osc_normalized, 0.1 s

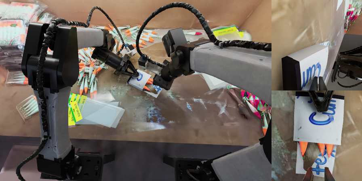R 326 -65 54, 15 34 -93, 91 -41 -1, 18. L 371 22 36, -27 -84 -47, -14 -45 88, 4. Camera 56 -1 549, 42 4 -91, 4 -100 -2

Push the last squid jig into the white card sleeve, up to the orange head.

[0.009, 0.001, -0.024, -0.023, 0.008, -0.009, 0.72, 0.000, 0.000, 0.000, -0.005, -0.006, -0.008, 0.91]
